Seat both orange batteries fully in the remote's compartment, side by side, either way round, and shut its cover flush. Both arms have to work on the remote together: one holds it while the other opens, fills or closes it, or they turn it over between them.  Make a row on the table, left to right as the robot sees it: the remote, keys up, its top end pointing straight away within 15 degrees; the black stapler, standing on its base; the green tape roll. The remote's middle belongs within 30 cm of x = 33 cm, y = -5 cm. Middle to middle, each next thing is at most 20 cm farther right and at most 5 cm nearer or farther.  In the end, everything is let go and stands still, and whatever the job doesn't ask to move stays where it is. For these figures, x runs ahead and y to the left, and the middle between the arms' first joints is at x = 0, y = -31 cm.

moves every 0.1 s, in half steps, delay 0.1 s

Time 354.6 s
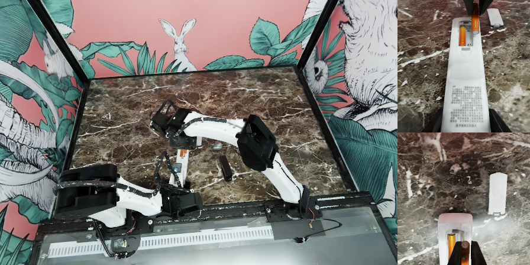C559 R482702361505596528600497493009 L478712328506559580600501492048

R486500505
R488498503
R488496503
R488496503
R488496503
R488496503
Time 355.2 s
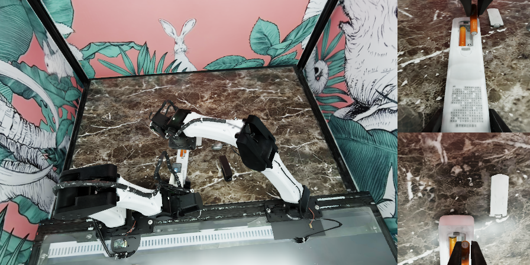C559 R482703361505595529600497493009 L478712328506559580600501492048

R492496503
R496496504
hold
hold
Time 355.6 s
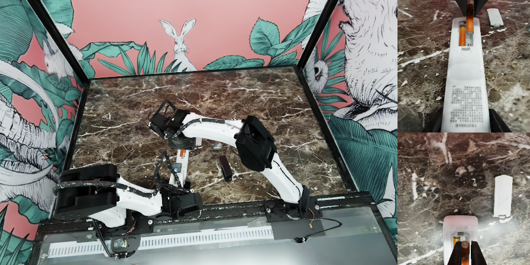C559 R481703361504595530600498493009 L478712328506559580600501492048

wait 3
R500504500
R500506500
R500512500
R500518500498498500492
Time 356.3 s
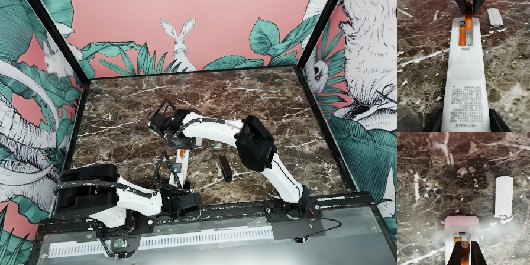C559 R480702362503595531600499493009 L478712328506559580600501492048

R502520498
R504526496
R506530495494496496492
R509530493494496496492
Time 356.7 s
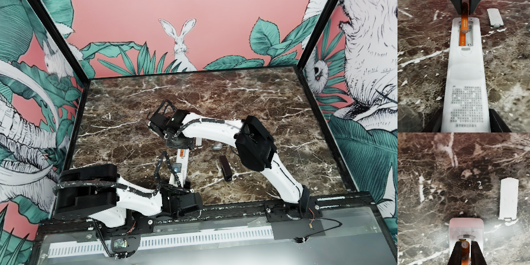C559 R479703362502595532600501493009 L478712328506559580600501492048

R511528493494496496492
R511522493494496496492
R509518493494496496492
R509516493494496496492
